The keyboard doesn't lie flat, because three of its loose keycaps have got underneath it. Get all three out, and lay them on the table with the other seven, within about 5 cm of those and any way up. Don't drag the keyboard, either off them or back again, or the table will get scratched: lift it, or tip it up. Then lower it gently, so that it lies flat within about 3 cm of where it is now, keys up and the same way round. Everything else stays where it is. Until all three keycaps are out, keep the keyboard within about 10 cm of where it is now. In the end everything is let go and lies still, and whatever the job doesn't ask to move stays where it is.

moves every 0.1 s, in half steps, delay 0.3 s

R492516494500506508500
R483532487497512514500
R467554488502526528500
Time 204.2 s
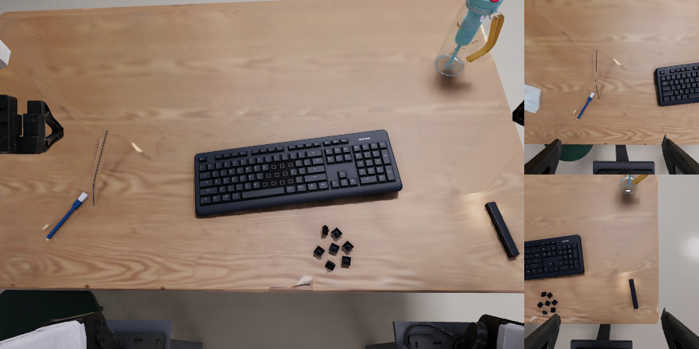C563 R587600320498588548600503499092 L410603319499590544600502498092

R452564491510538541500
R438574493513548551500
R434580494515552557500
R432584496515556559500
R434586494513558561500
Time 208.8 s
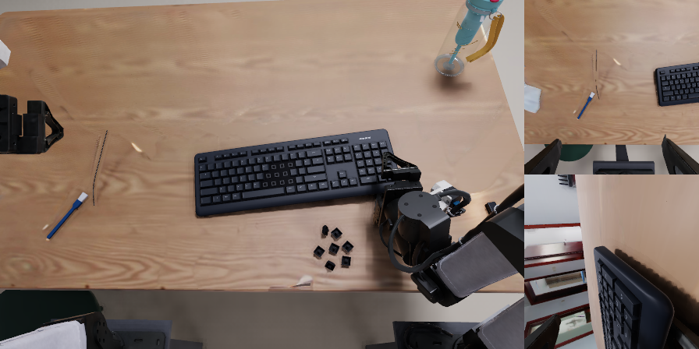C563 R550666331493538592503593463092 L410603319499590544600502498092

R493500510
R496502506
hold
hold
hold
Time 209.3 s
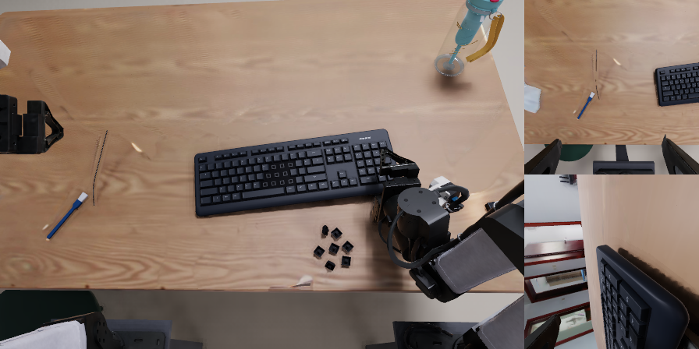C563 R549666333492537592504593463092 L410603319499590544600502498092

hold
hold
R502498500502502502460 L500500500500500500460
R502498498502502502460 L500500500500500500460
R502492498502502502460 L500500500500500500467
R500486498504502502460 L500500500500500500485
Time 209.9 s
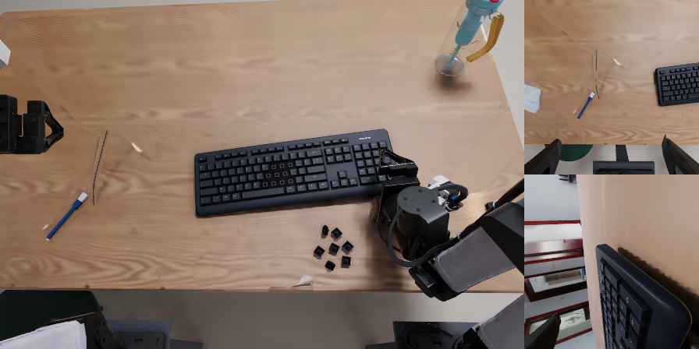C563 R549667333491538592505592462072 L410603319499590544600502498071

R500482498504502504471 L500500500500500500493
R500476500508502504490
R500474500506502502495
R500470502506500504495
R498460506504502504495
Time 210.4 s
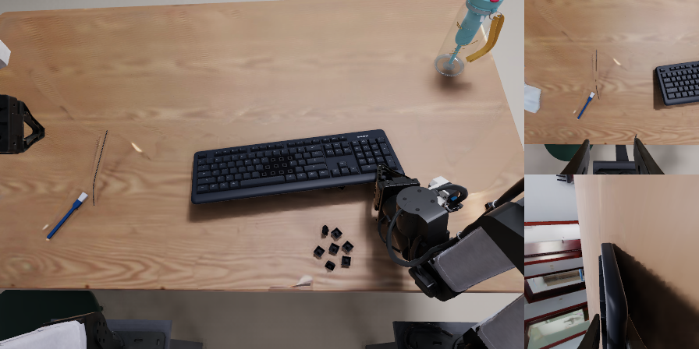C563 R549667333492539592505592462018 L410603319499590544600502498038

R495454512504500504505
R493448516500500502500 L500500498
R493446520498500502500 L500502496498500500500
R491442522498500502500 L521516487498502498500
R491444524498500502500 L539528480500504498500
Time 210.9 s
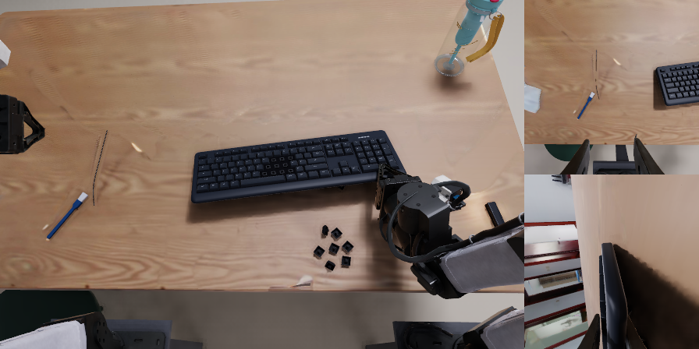C563 R549665332493544590505590456018 L410603319499590544600502498038

R491444526496500504500 L574548472506506498500
R490442530492500504500 L598558469512508497500
R490442531490500503500 L608568466514506497500
R490440533490498503500 L606572468516502497500
R490442533488498503500 L604576472516498497500
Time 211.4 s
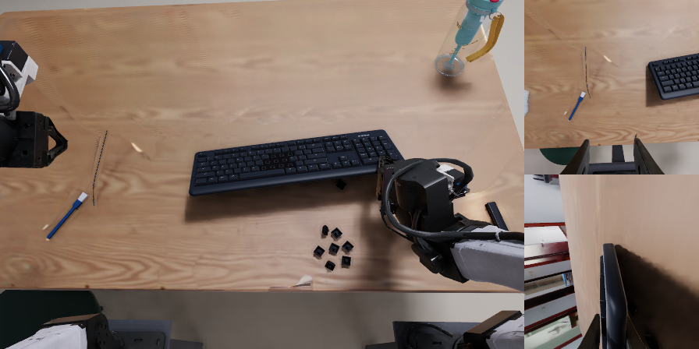C563 R549661335494556583507583444018 L421610316504589546599501489038

R490442535486500503500 L600576476516496497500
R490444537484500503500 L597576479516494497500
R488448539484500503500 L595576481518492499500
R488452539484500503500 L593576483518492499500
R488452539486502501500 L593576487520494499500
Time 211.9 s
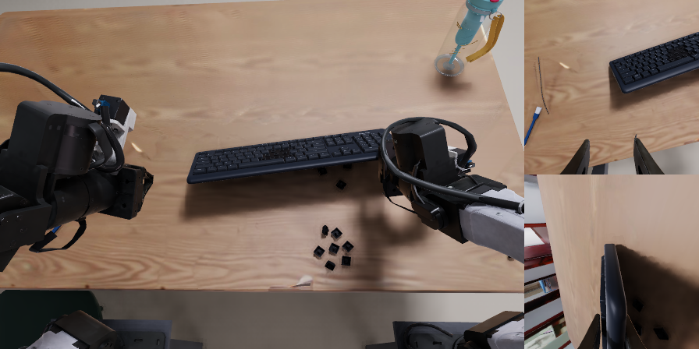C563 R549654339496571570510570429018 L448625310514582555597500475038

R486452541486502501500 L593580493520494501500
R488454543486502501500 L595580493520496501500
R488456543484502501500 L596582497522498503500
R488456543486502501500 L598580500522500503500
R488456543486502501500 L598580506522502503500
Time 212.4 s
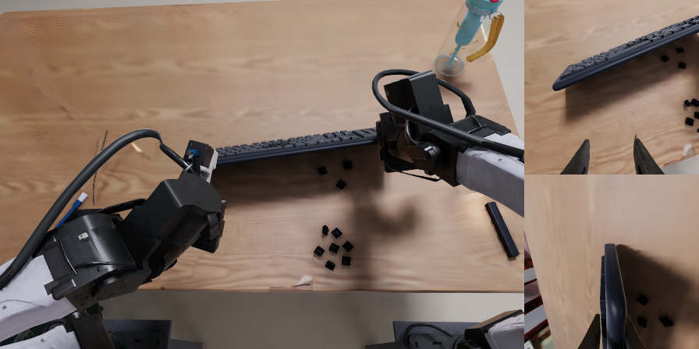C563 R548649344499584555512554417018 L474641307522574564595500468038

R488458543486504501500 L600580510522504501500
R488460539484504499500 L598576512522506499500
R490462537484504499500 L598570510522508499500
R493470526488504499500 L582544511520508499500
R497478516492504500500 L572520510520506497500
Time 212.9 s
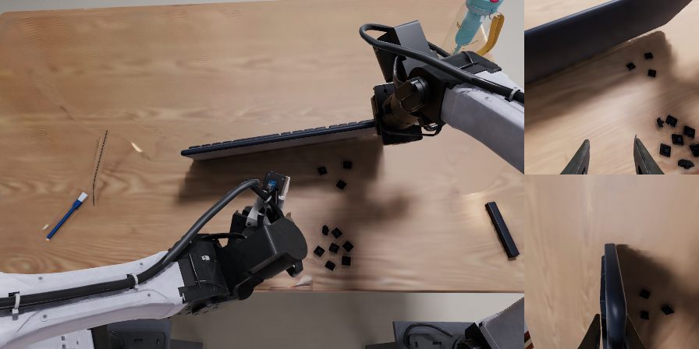C563 R547645349503593537513536408018 L500658308529563572593499463038

R497482510 L544496508516502497500
R498484508 L524492505510500501500
R500484508 L510490503508500500500
R500484508 L510492503506500500500
R500486508 L508494502
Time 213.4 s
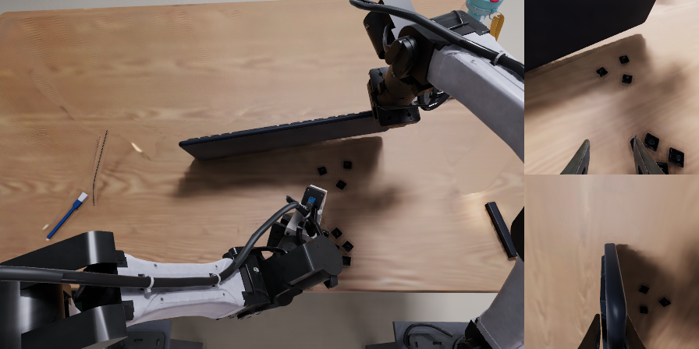C563 R546643352505596528513528405018 L512665310534557575591500459038

R500490506 L506494502
R502492504 L506496500
R502494504 L506496500
R500494504 L504498500
R502496502
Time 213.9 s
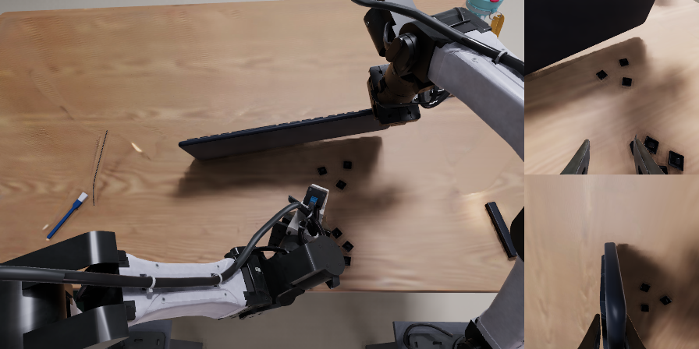C563 R546642352505596529513528405018 L512664310533555576591501460038

R502496502
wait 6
L514508509498508502500
L525516517496514504500
L550530541494526506500
L565538560492536508500
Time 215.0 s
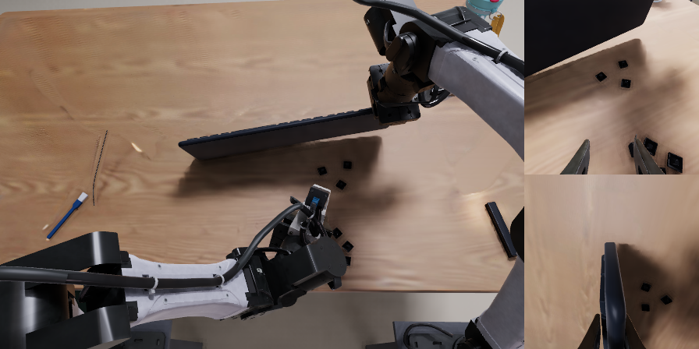C563 R546641352505595529512529405018 L513664310534554577591501459038

L556544571492532508500
L544544565494528506500
L531536550496520502500
L522530541496514502500
L511518527496508502500
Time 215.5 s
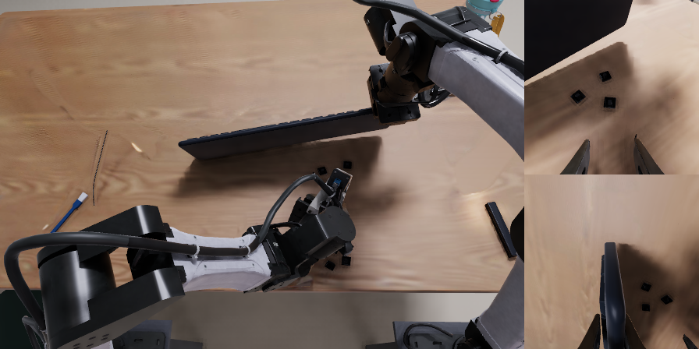C563 R546641352505595529512529405018 L524670322543556570584502447038

L505508516498506500500
L499502510
L498502508
L494504508
L494504508
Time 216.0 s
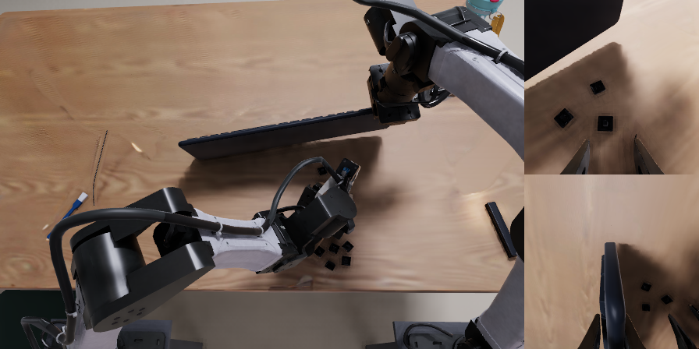C563 R546641352505595529512529405018 L528674326547557568582502442038

L496504508
L496504504
hold
hold
hold
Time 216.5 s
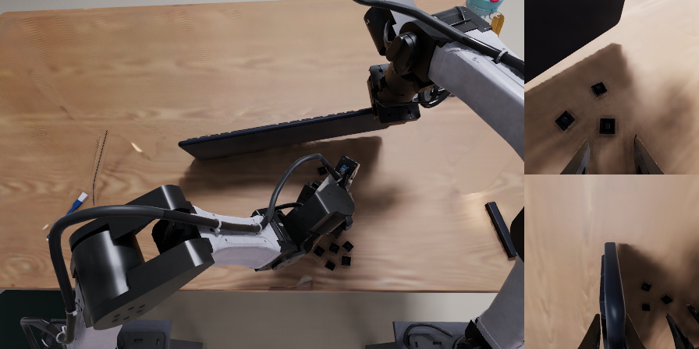C563 R546641352505595529512529405018 L527674327547557567581501442038

L505514516498498500495
L512526533498498500495
L514526535500500500490
L515516527500500500490
L511504513500502500490
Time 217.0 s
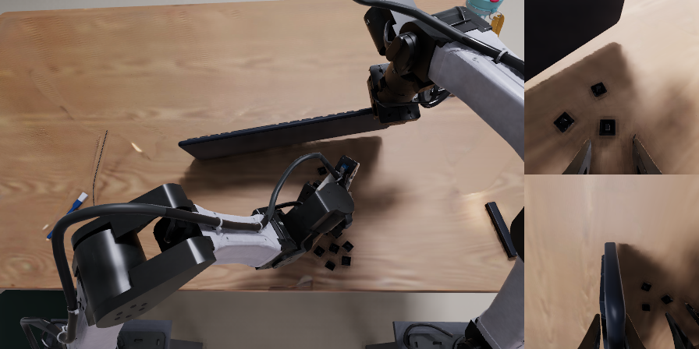C563 R546641352505595529512529405018 L528676329547558567581501442034

L508504502500502500490
L502502500500502500490
L502502500500500500491
L499488486500500500492
L496474472500500498495
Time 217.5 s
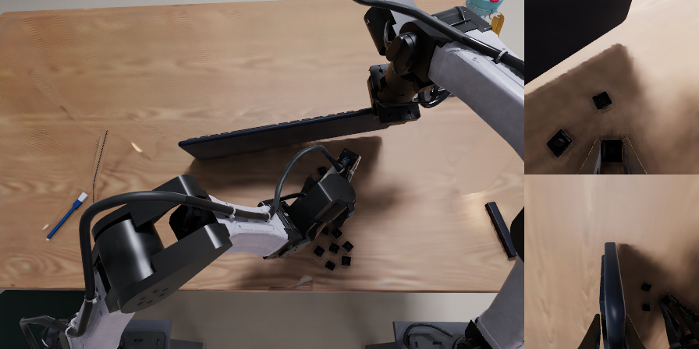C563 R546641352505595529512529405018 L529678333547557567581501442017

L495454444500512502495
L495436418498524506505
L513432407498544508500
L527438409498560508500
L531462416497570512500
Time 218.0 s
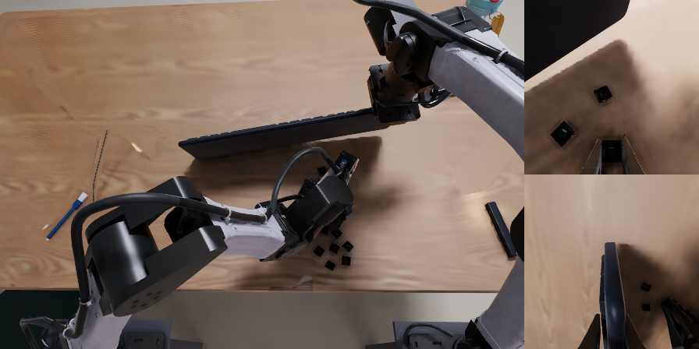C563 R546641352505595529512529405018 L527676328547561564579503439016

L531478414495576516500
L533480416497580516500
L541468420497582512500
L550450429500582506500
L550448433500580504500
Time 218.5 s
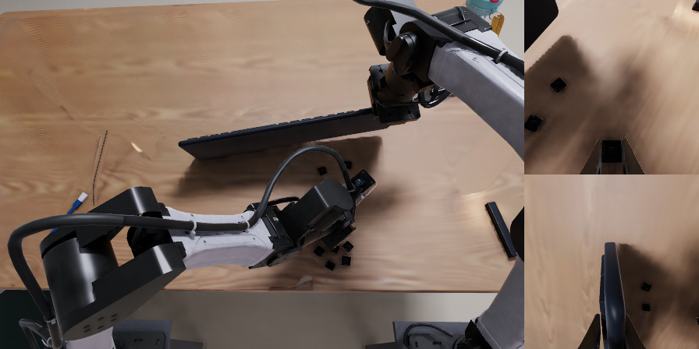C563 R546641352505595529512529405018 L530674314559571539550506413016

L542466428498580506500
L532486424495578510500
L520520425493564512500
L512542427493550510500
L511542441496532504500
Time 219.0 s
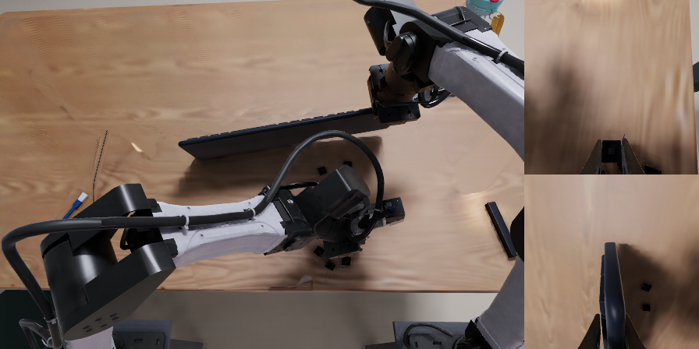C563 R546641352505595529512529405018 L538670302562579505503503400016

L515534447498520500500
L514516461498512498500
L506508470496508500500
L499506476496506500500
L501504476496506500500
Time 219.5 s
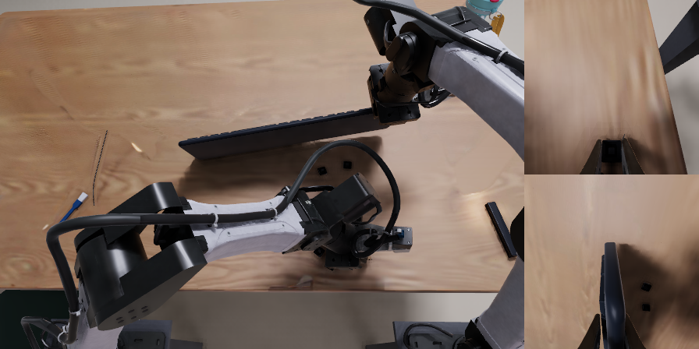C563 R546641352505595529512529405018 L540677295558581492485502401016

L499504478496506500500
L497506478496506502500
L497506480
L497506484
L495506490
